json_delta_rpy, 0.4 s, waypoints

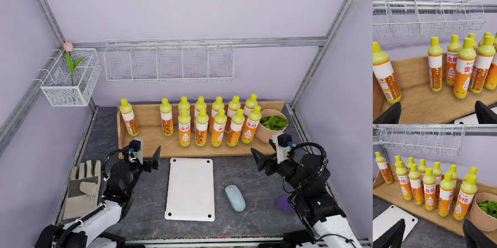R 288 -211 276, 89 43 -18, 43 -90 0, 76. L 343 201 208, 95 -30 -5, -30 -95 -1, 93. Camera -118 55 898, 64 -1 -77, -1 -100 0

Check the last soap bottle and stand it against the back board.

{"right": {"rotation": {"roll": 0.0, "pitch": -0.1, "yaw": 0.1}}, "left": {"position": {"x": -0.1, "y": 0.0, "z": -3.2}, "rotation": {"roll": -0.3, "pitch": 1.0, "yaw": 0.1}}}
